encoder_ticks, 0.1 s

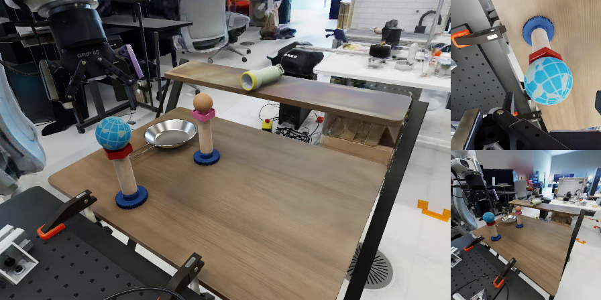R joints 36 5 -13 -138 -19 128 142, 419 117 183, -9 -34 -93, 97 -26 0, 86. Camera 185 -321 401, 65 53 -55, 61 -79 -4
2454,2107,1904,482,1833,3504,3658,86

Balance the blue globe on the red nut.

2456,2021,1912,502,1843,3408,3636,86
